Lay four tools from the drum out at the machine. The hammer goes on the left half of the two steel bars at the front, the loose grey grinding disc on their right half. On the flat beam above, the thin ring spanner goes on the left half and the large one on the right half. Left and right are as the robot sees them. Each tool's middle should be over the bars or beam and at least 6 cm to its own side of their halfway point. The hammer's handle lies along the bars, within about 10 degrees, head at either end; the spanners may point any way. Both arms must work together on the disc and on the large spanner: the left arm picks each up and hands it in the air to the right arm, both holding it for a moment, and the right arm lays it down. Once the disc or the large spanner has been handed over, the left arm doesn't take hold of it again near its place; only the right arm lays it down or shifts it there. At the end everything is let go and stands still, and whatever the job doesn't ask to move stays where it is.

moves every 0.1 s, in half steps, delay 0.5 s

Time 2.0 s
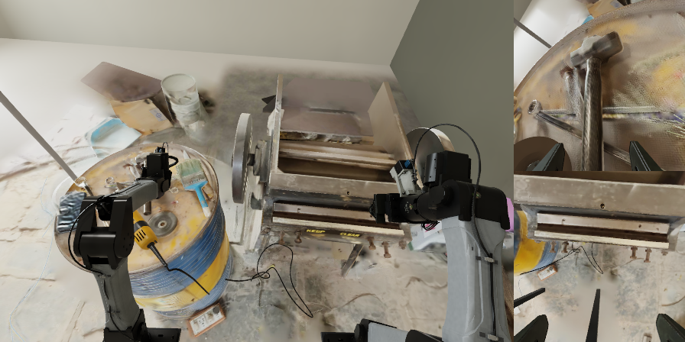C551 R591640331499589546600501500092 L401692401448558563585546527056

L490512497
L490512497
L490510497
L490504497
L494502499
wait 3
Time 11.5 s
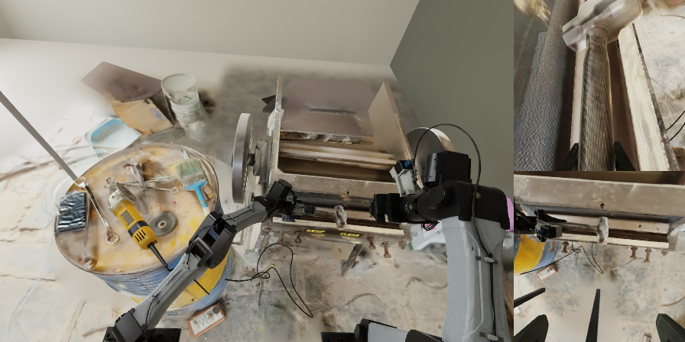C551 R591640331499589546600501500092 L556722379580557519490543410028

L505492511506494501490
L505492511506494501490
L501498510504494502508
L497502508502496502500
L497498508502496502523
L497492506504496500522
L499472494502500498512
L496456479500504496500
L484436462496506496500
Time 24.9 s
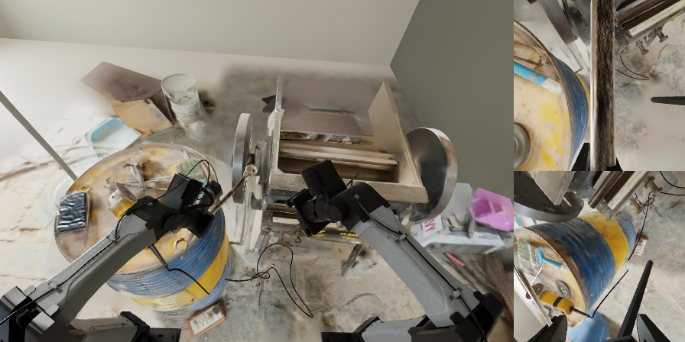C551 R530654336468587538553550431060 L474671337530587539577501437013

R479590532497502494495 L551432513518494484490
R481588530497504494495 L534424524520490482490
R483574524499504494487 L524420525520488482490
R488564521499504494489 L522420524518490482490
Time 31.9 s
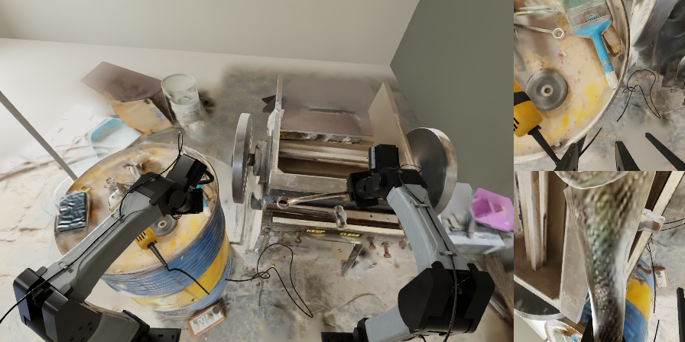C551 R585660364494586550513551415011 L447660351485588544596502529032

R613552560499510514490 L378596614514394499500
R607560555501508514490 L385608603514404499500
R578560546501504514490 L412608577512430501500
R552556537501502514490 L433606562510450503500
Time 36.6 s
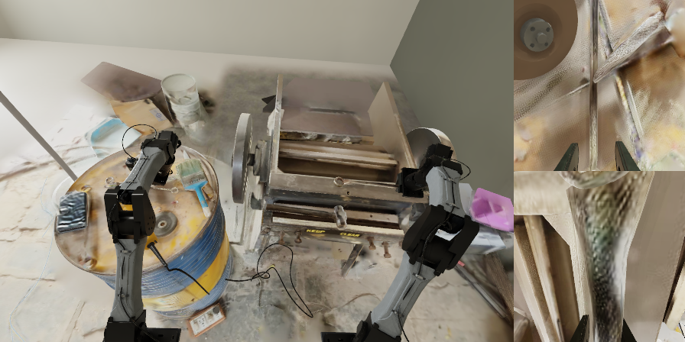C551 R638685385504591542490542410028 L403697397453587514505486599032

R496406445508502499500 L499552494490504501500
R496422423506502501500 L501554492490504499500
R496444403 L501550492490502499500
R494464399 L501544492490502499500
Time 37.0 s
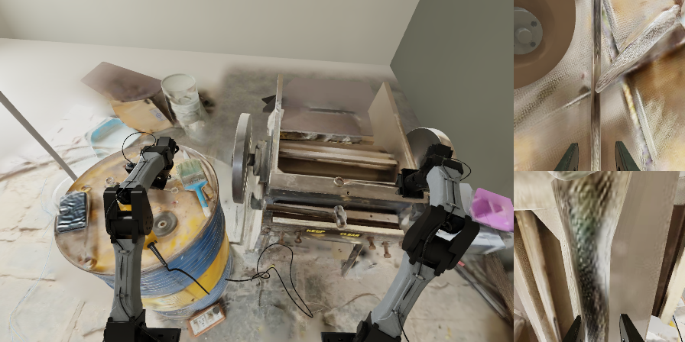C551 R636683382503592539490539409032 L400704397452587515506486599032

R494484425 L501540492492502499500
R495494449 L501536494492502499500
R497502474 L501532492492502499500
R497506486 L501532492492502499500
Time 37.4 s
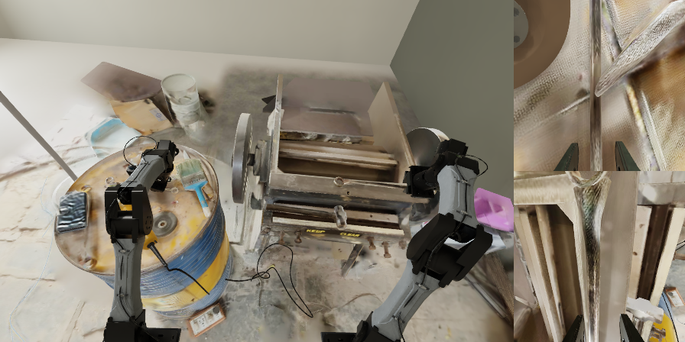C551 R635669372505590543491543410032 L399708397452587515506487599032

R501506494 L500530498496502500500
R502508500500504504500 L502528504500502500500
R502506498 L500530500
R502506498 L501530492494502499500
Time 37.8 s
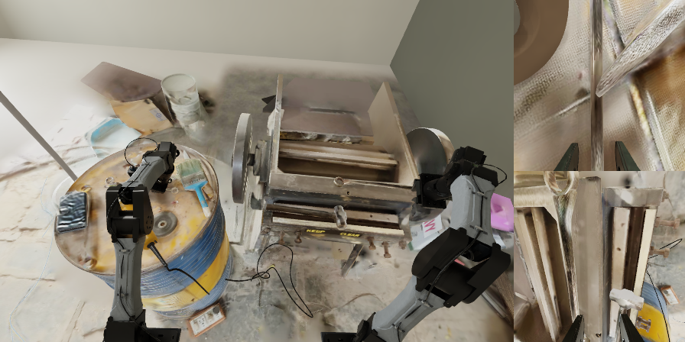C551 R634666362505590542492543410032 L399709398452587514506487599032

R502508498 L503530488492502499500
R502508498 L503530488492502499500
R502508498 L503532488490502499500
R502508498 L503530488490502497500
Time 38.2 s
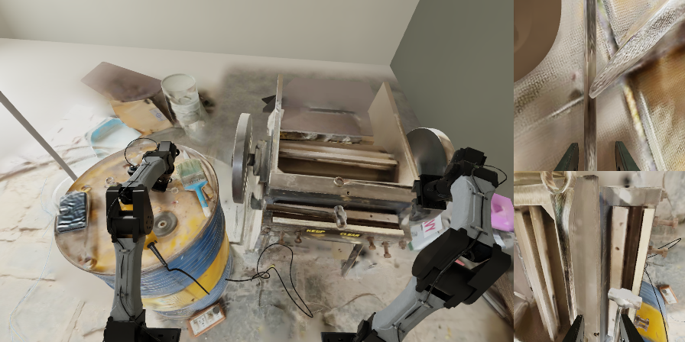C551 R634667362505590542492543410032 L399709399452586517506484598032

R502508498 L503530488492502499500
R502506498 L503530488492502499500
R502506498 L503530488492502499500
R502506498 L503530488490502497500
R502506498 L503530488490502499500
R502506498 L503530488492502499500
R502506498 L503530488492502499500
R502506498 L501518490494500499500
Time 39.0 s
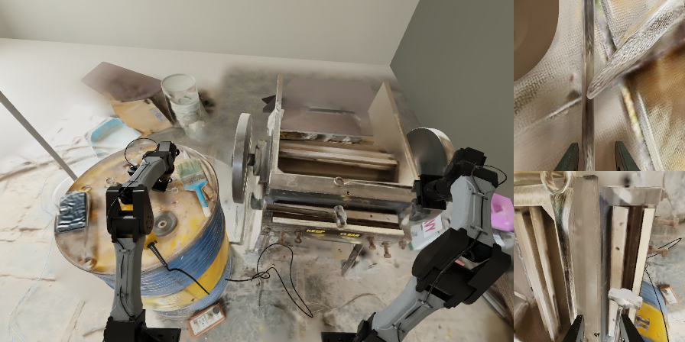C551 R634667362505590542491543410032 L399709399452586517506484598032

R502506498 L501504492498500500500
R502506500 L501510492
R500504500 L501516492500500500500
R500504500 L501524490500500500484
R500506500 L501532488498500498484
R500504500 L503532486496502498476
R500504500 L505532486494502495483
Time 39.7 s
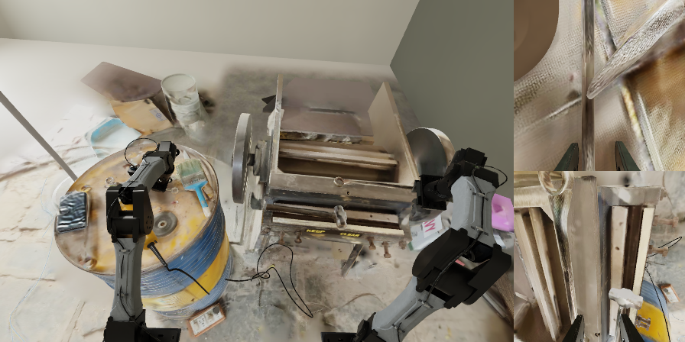C551 R634667362504590543490543410032 L399709399452586518506484598032

L508530485492502495489
L508530485492502495490
L506504484492504495490
L506478482494506495490
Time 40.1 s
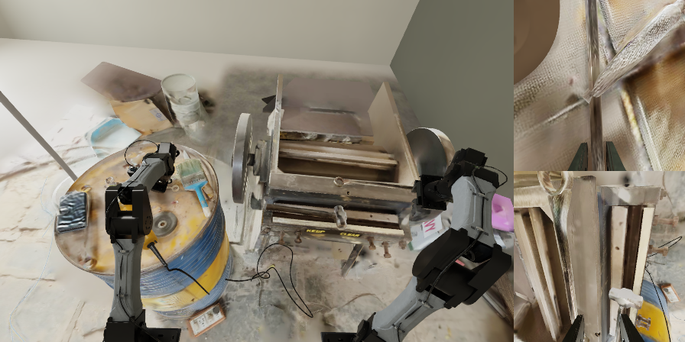C551 R634667362504590543490543410032 L398710400450584520506481598014

L507472475494518497490
L505466468494528497490
L505464470496530500490
L504460478498528500490
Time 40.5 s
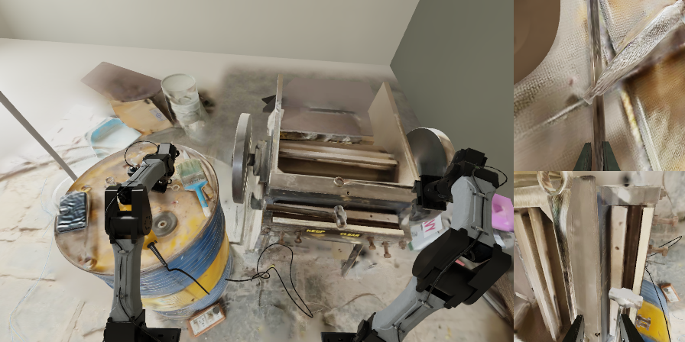C551 R634667362504590542490543410032 L398710400449584520506480598011

L506436497502520500490
L507414511506514499490
L502408518506510501490
L499402530508506501490
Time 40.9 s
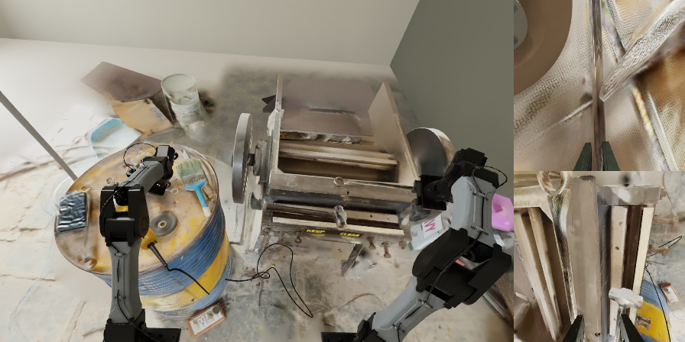C551 R634667362504590542490543410032 L398709395452585521514484598011

L495410534510504503490
L493430531510502505490
L492458519506502505490
L493476511
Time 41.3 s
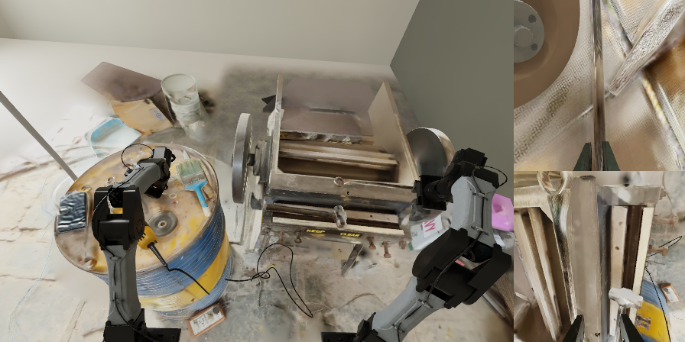C551 R634667362504590542490543410032 L399708392454587520520489597011

L493488507
L493490505
L493492505
L493490505
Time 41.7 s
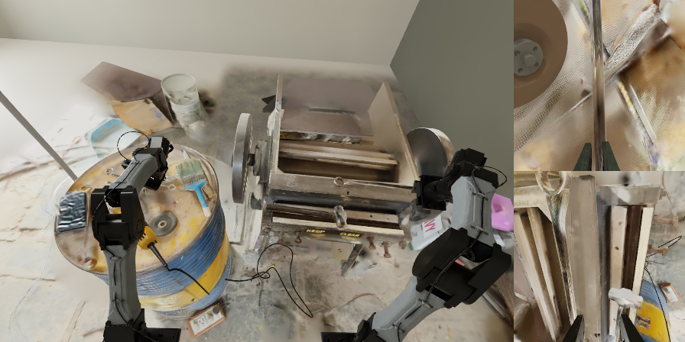C551 R634667362504591542490542410032 L400697395456587522522486597011

L493492505
L493490505
L491490505
L491490505
L493490505
L493490505
L491490505
L493490505
L493490505
L493490505
L491490505
R482494502500498498500 L506456501506504505490
R459490504500494498500 L521420496508506503490
R423484510502488498500 L542378482510514503490
R386476517502482496500 L559332476516520502490
R360464514506480497507 L585302478526536503490
R356456510509480493507 L601302474530548503490
R360456498509480493506 L611338455526568505490
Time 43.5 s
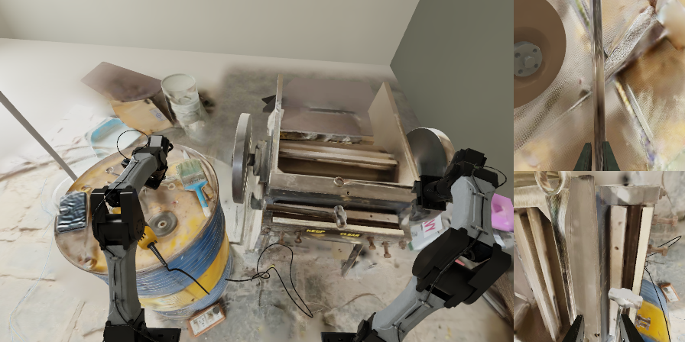C551 R634667363503591542490542410032 L400698394456588520522489597011

R362462492509480493500 L617380435516582506490
R363468480509482495505 L619430422505594511490
R364470474509482495500 L619456418501602514490
R365470462511482495505 L621480416500606518490
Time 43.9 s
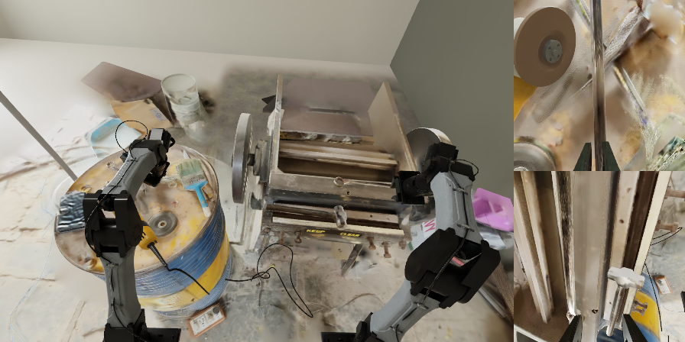C551 R612665367496590542502543410038 L410676389460586530535483592011

R368470456511480495500 L621492418500610520490
R373472445510480497500 L628502423500610520490
R377476439510480497500 L634508425500612518490
R383478428510480499500 L646510428500612516490
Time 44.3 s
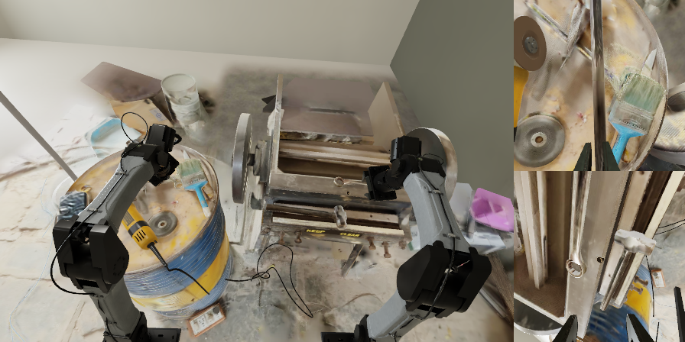C551 R590662366491589544514545412043 L425664380473583548565479573011

R387480422512480499500 L654508427503612512490
R394482413512480501500 L661502422505612509490
R399484407512480503500 L662496412506610505490
R412492419510482503500 L661488398508608501490
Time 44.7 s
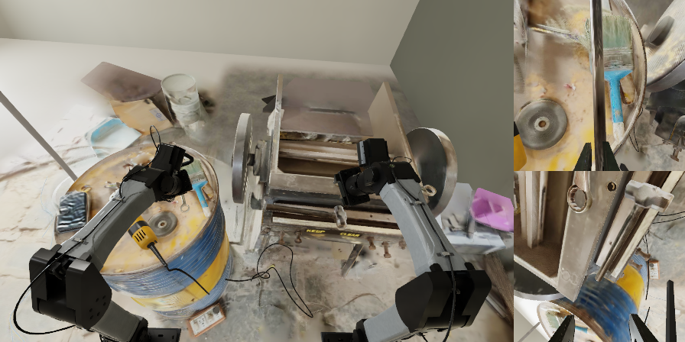C551 R563658359483588545529548417047 L445667365496584554596489525011

R424500432510484503500 L660484388510608497490
R447524466508492501500 L646486384509598495490
R465542490506498501500 L634486387507588493490
R481556510 L603490412505560492490
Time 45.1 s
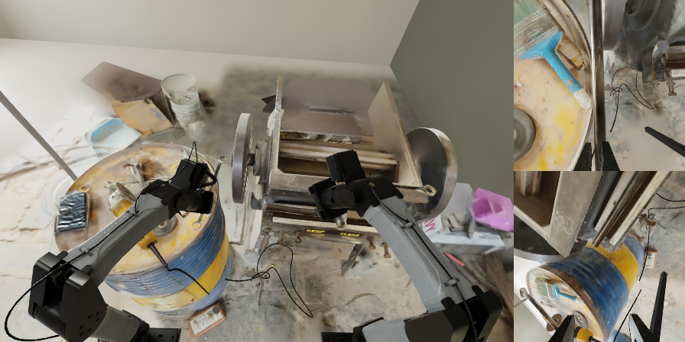C551 R541655345474585545541552425047 L468673354517587546596496471011

R486564519 L581498436503538494490
R490560517499502494500 L550498461501520494490
R495552510497500492500 L532500477500512496490
R500532502499500494500 L519498488498506496490
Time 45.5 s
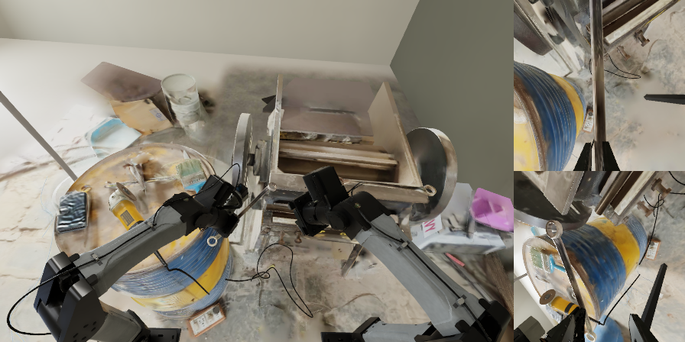C551 R529656338467583545545556431047 L488675339533588535574499432011

R502518498 L515496493498506496490
R504514496 L515494493499506494490
R504514496 L515494493499506494490
R504514496 L515494491499506494490
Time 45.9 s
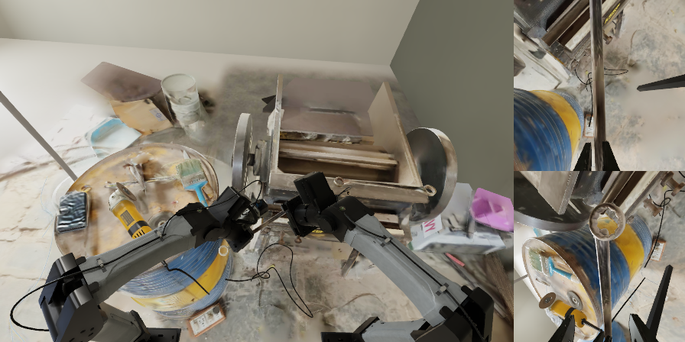C551 R526663342466582546544557431047 L498674330540587529559500419011

R504514496 L515494491498506496490
R504514496 L515494491501506494490
R504512496 L515494493501506494490
R502504498 L513494493498506496490
L513494491498506496490
L513494493499506494490
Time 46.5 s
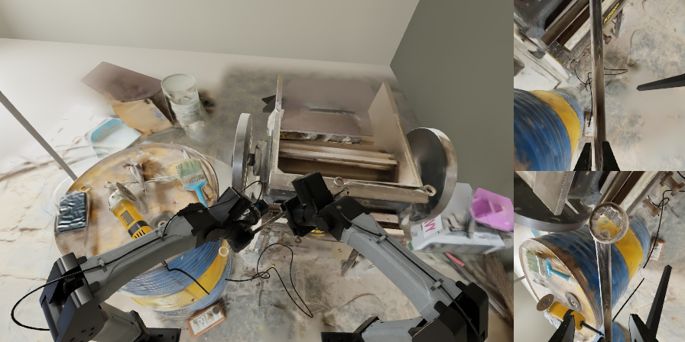C551 R526665342467582546545556431047 L498675330540587529559500419011

L513494493499504494490
L513494491498506496490
L515494491498506496490
L515494491499506494490
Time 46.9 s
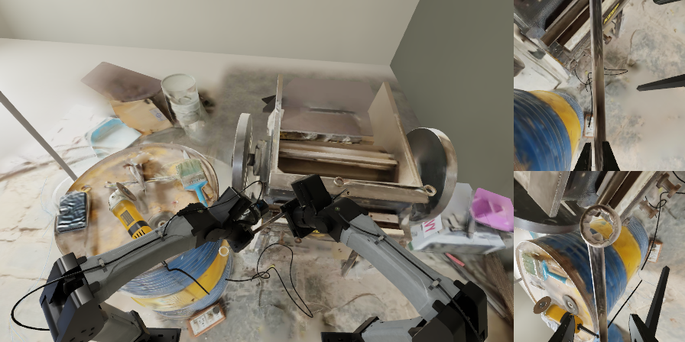C551 R526667342468583545545556430047 L498675330540587529559500419011

L513494493499504494490
R496510502 L507496495500502498490
R492520503498498500500 L500500496500500500490
R483532508498496500500
R475538513498496502500 L505500494
R472550515496494502500 L507500493
R475552513494494501500 L507500493
R479546512494496501493 L507500493
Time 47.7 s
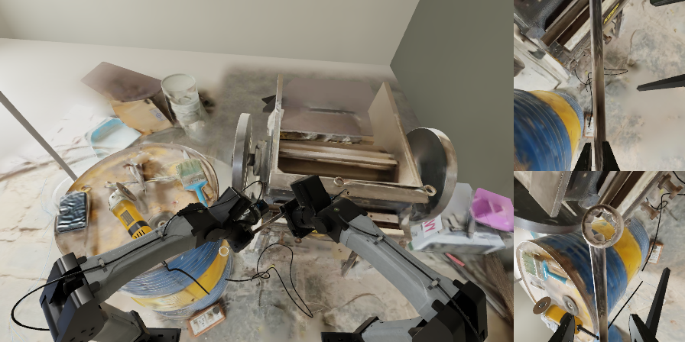C551 R526667342468583546546556431047 L498675330540587529559500419011

R481540508494496501493 L507500491496504496490
R486530503494496501479 L507498491496504496490
R490522501494498501482 L509500489496504496490
R494516499494498501468 L509500491
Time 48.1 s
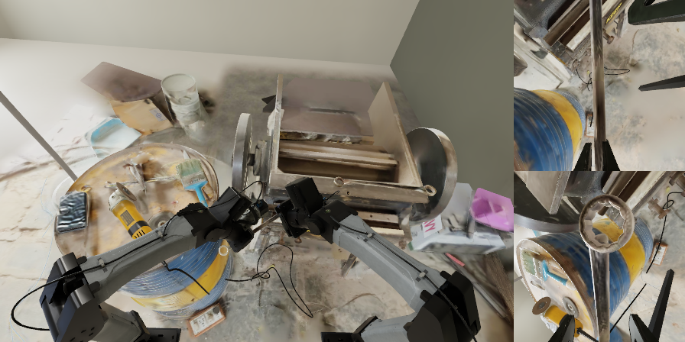C551 R522672345466581547546558433047 L498675331539587530559501420011

R498512502494500501476 L507500491
R498512500494500501488 L509500491
R498512500496500502488 L509498491
R498506502496500502488 L509498491
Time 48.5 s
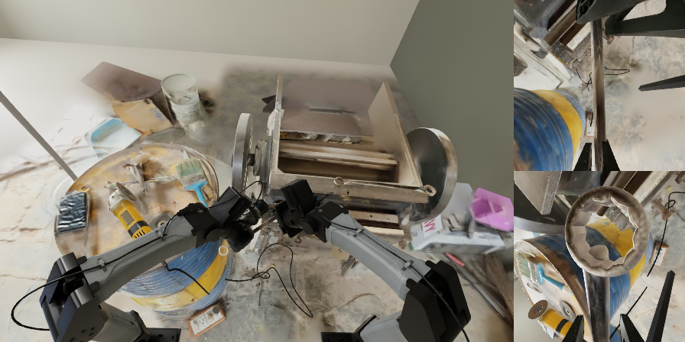C551 R521677348467582547547558433023 L498675331539587530559501420011

R496500502 L509498491
R496500502 L509498491
R496500502 L509498491
R496500502 L507500491
R496500502 L507500491
R496498504 L507498493
R495496506 L507496495
R497494506 L506496497
R495494506 L506496497
R495494506 L506496497
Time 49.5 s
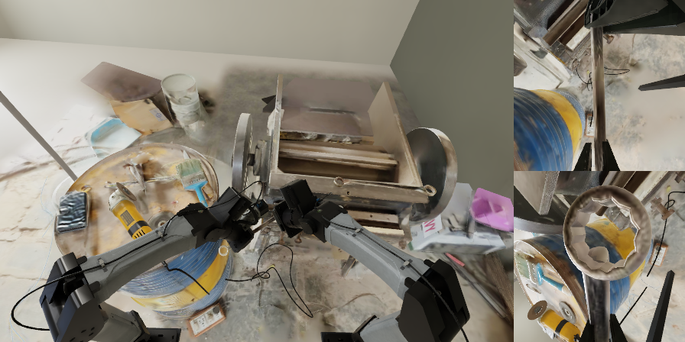C551 R520677347467582546547557432013 L498675331539587530560501420011

R496494504 L506496497
R495494506 L506496497
R497494506 L506496497
R497494506 L504496496
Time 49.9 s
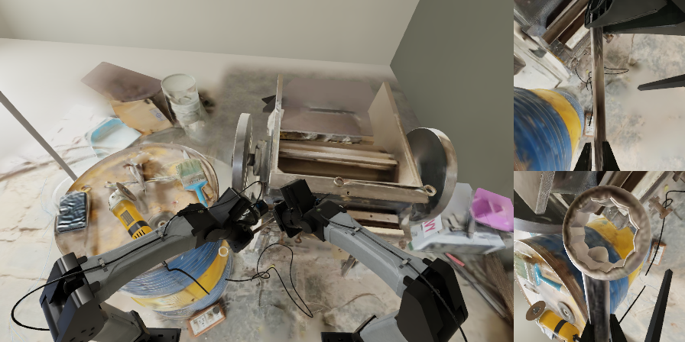C551 R520678347467583545547556432013 L498675330539587529560500420011

R495494506 L504496496
R496494504 L504496496
R498498502 L502498498
R502500500500500500490 L500498498500500500490
L502500498500500500517
L500500498500500500517
L498490498500500498531
R500492504 L492482497502498500519
R497478510506502505490 L481462492502498500509
R494464516507502507490 L471440489504498498500
R513456533504516504490 L459418492506490499500
R527448549498530502490 L446406497506480501500
R554434584496554502490 L422432518501452506512
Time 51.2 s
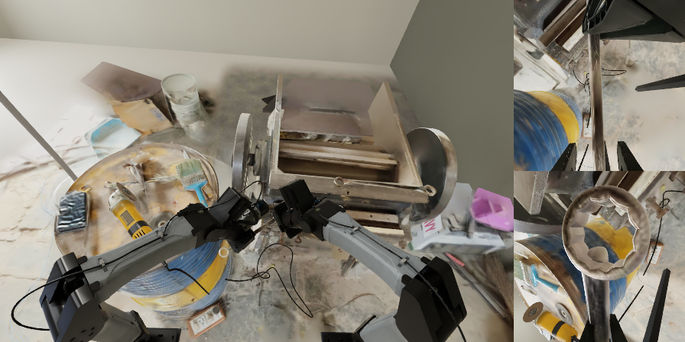C551 R521679347468584544547555431013 L499675330541587528559499419040

R575428608494572499490 L402458538499424512512
R587434633498578500490 L384494555494398519514
R590446648504578500490 L375514564492380523509
R587480650506570499490 L373514565494370518514
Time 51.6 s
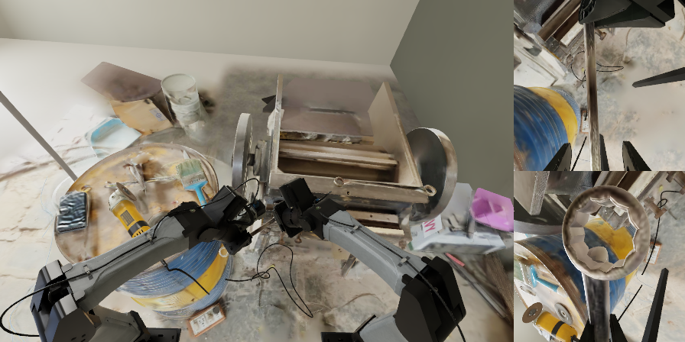C551 R522676348470585543545552428013 L494667325540588526559497419044

R588506644504562496490 L375514564497366514510
R578532623502550496490 L382512556497364508514
R570542604500540496490 L392510553498364502510
R547536571502526500490 L401516548498364496513
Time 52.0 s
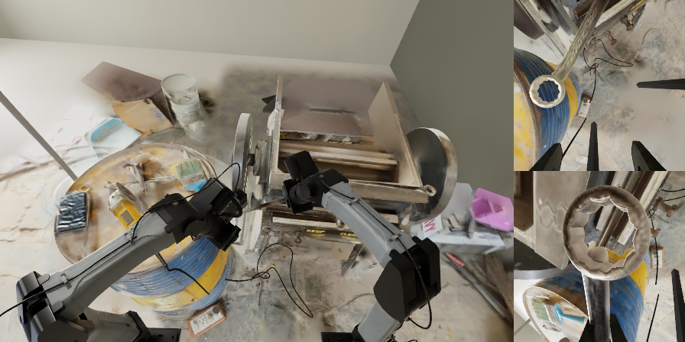C551 R534669367488589543519545413013 L480664329522592532585498447064

R527526553506516503490 L407522543497364494509
R513524531504510502490 L414532539495364491505
R508528519500506502490 L418540538493366491500
R507528511 L420550536491366493500
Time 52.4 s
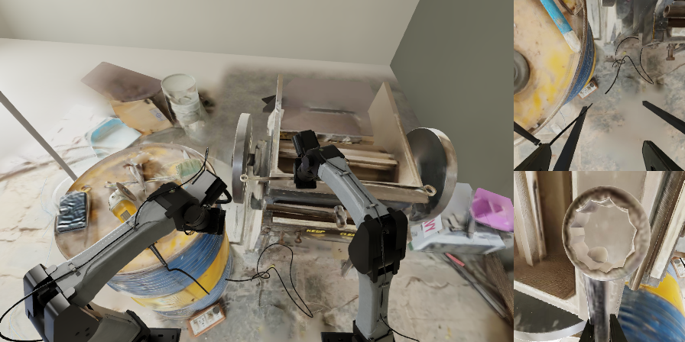C551 R544675386501590543498543410013 L465667336499595531600500500080

R509526509500504502490 L424556533488368495500
R510522503 L430564533488374495500
R512524497494504499490 L436568534488382495500
R507524495494504499490 L443568526492410499500
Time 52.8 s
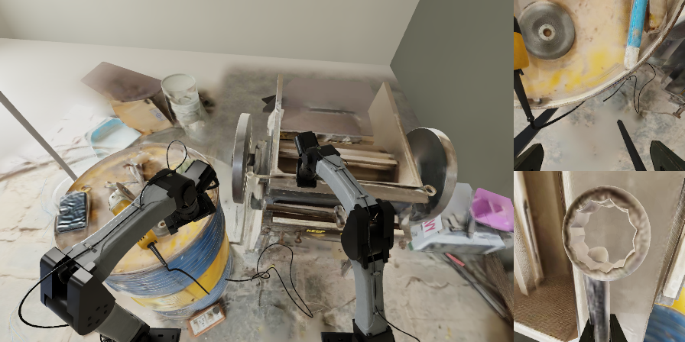C551 R548684392504592539493539408013 L453672342487597521579497562091

R503524494494504499490 L452568521496438504500
R505520494 L460568518497464506500
R507514495496504500490 L459576508493480507500
R507512495 L462572496489488509500
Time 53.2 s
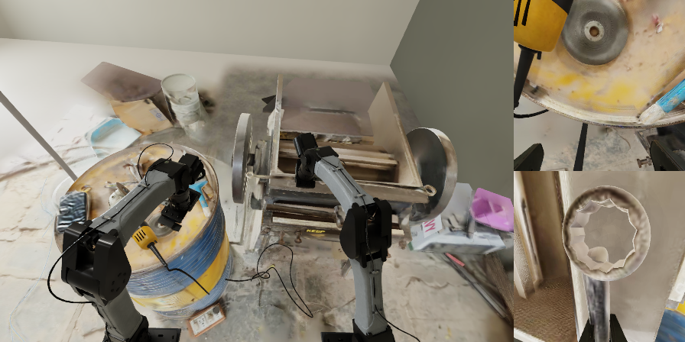C551 R548686394504591540492540409013 L440683349485599502519501598091

R507510495 L467558491487492511500
R505510494 L475538487489494511500
R507510495 L477528488491496509500
R507510495 L477522486491496509500
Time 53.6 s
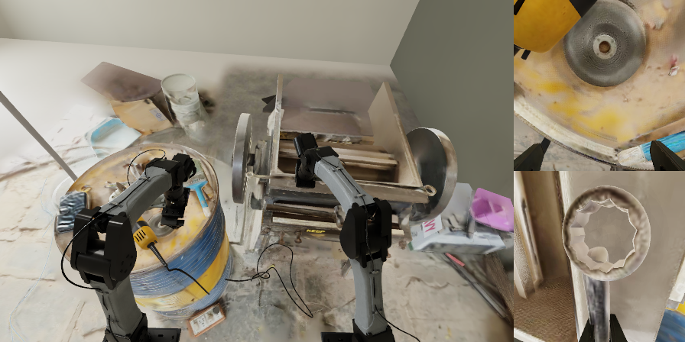C551 R548686394504591540492540409013 L436692355488599501495498600091

R505510494 L478522484491496511500
R507510495 L480520484491496511500
R507510495 L480520484491496511500
R505510494 L480520484491496511500
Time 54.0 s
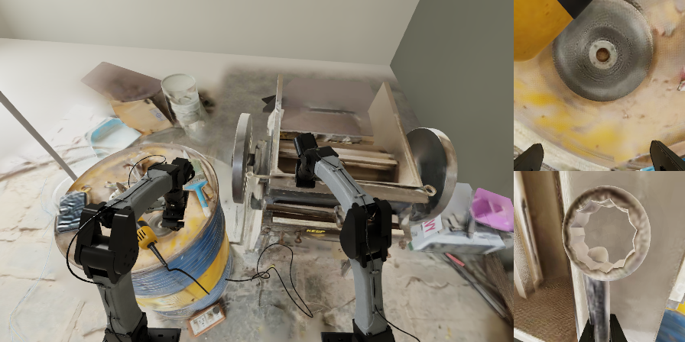C551 R548686394504591540492540409013 L434697356488599499493500600091

R507510495 L480520484491496511500
R507510495 L480520484491496511500
R507510495 L480520484491496511500
R507510495 L480520484491496511500
R505510494 L479516488493496509500
R505510494 L483510492495498508500
R504508496 L488504497497498506500
R504510496 L490502497
R504510496 L492502499
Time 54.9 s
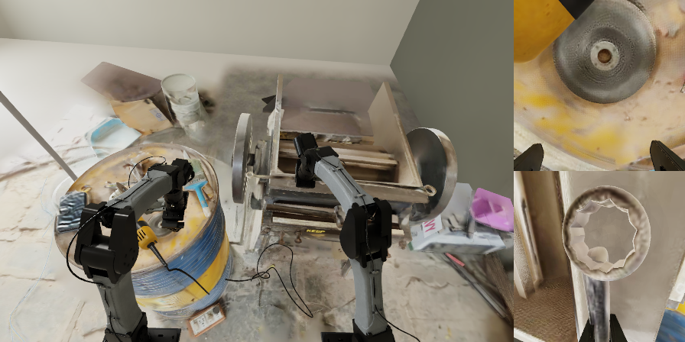C551 R548686394504591540492540409013 L434698355487599498493501600091

R504508496 L494500499
R504510496 L494500499
R504508496 L494500499
R504508496 L494500499
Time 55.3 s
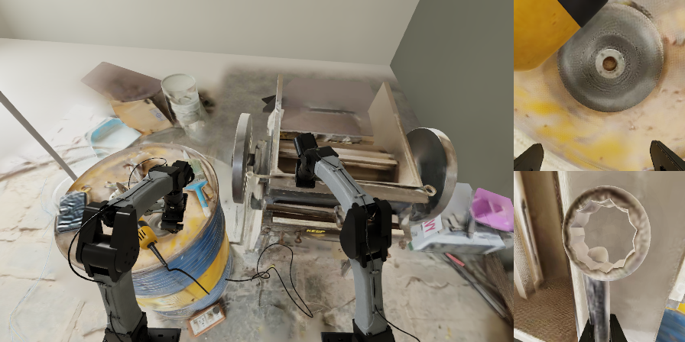C551 R548686394504591540491540409013 L433699355485599497492502600091

R504508498 L494500499
R504508496 L494500499
R504508498 L494500499
R504508498 L494500499
R504508498 L496500500
R504508498
R504508498
R504508498
R504508496
R504508498
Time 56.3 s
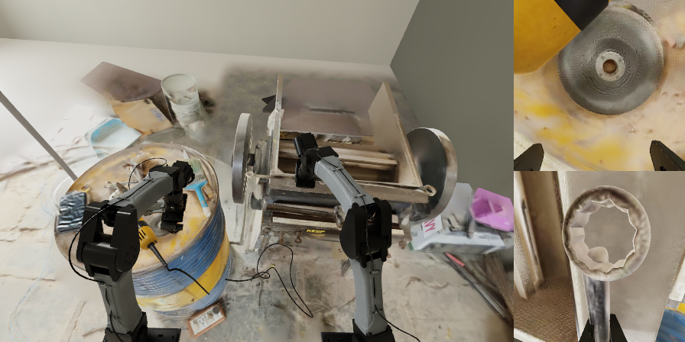C551 R548686394504591540491540409013 L432700355484599496492502600091

R504508498
R502500500500500500514 L498506504
R500490504502500500500 L495512508
R500488504502500500517 L491528511
R498488502502500500507 L487540513
R496464496504500502500 L483546512
R495442489506500503500 L479548504
R492416477510500503500 L478538502498506500500
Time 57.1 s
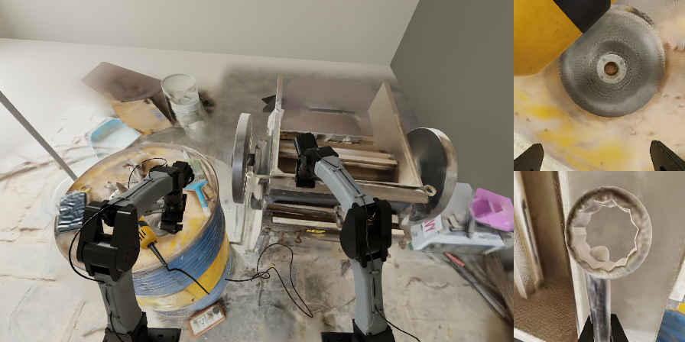C551 R548685394504591541491541409020 L432700354484599495491503600091

R491392471514500503500 L478528500498508500500
R488388438514500503500 L478514500500508500500
R483396412512500501500 L480508500502508500500
R484420398510500501500 L482504498502506500500
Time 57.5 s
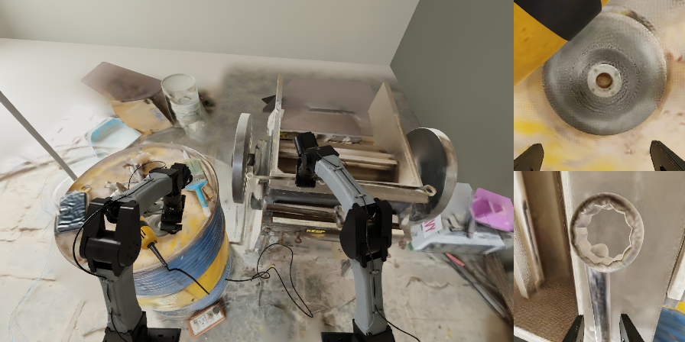C551 R549685392505592538491538408031 L429707357484599496489503599091

R490446404508502499500 L482500496
R496468437506504499500 L484500494
R499476468506504499500 L484500496
R503488490 L484502494
